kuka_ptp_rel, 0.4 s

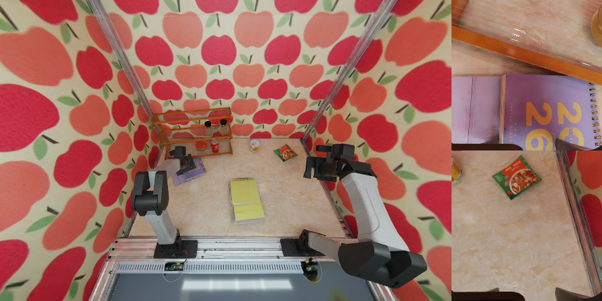R joints -16 71 73 -58 -3 -5, 267 -372 200, 55 -9 -83, -17 -98 0, 74. L joints 1 108 69 -19 -6 -22, 424 315 23, 52 12 -84, 40 -91 11, 74. Camera -58 62 799, 65 0 -76, -1 -100 -1

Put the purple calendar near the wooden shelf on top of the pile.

R: GRIP(73.9)
L: PTP_REL {A1 -6.16, A2 0.42, A3 2.21, A4 -7.89, A5 0.63, A6 -6.18}
L: GRIP(73.8)
